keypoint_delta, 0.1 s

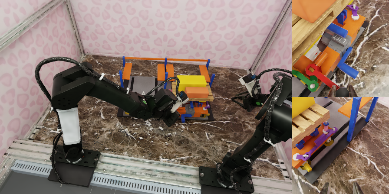R 417 607 552, -50 58 64, 79 0 61, 30. L 142 651 491, 65 65 40, 51 1 -86, 17. Camera 746, 0 74 67, 100 0 0

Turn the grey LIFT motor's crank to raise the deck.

R500500500496500497503500503 L508500501497500505502500497
